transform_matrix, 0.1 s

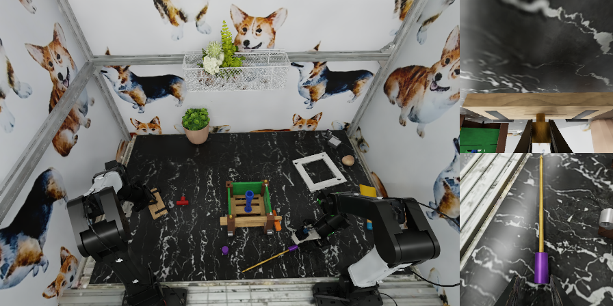R 152 -184 30, -27 63 -73, 93 37 -3, 34. L 337 356 65, 24 -42 -87, 87 49 1, 17. Camera -130 61 891, 64 -1 -76, -3 -100 -1
right matrix: -0.251 0.930 -0.270 0.152 0.681 0.368 0.633 -0.184 0.688 -0.026 -0.726 0.030; gripper: 0.034
left matrix: -0.425 0.872 0.242 0.337 0.764 0.489 -0.421 0.356 -0.485 0.006 -0.874 0.065; gripper: 0.017

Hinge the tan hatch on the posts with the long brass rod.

right matrix: -0.261 0.933 -0.246 0.156 0.684 0.359 0.635 -0.176 0.681 -0.002 -0.732 0.023
left matrix: -0.426 0.872 0.241 0.337 0.763 0.490 -0.421 0.356 -0.485 0.004 -0.874 0.065; gripper: 0.000
